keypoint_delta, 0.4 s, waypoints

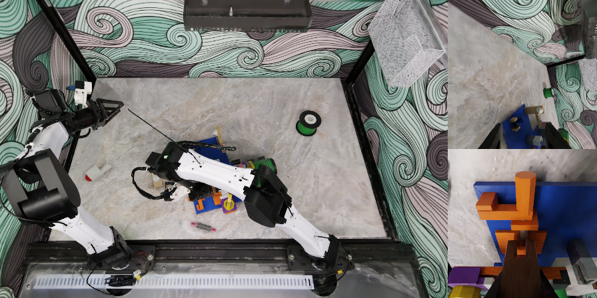R -47 805 291, 34 94 9, -29 1 96, 30. L -338 686 524, 70 33 64, 53 -84 -14, 44. Camera 890, 1 88 48, 100 -1 0

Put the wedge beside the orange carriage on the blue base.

R499500501487502528505501472 L500500500502497499498504501
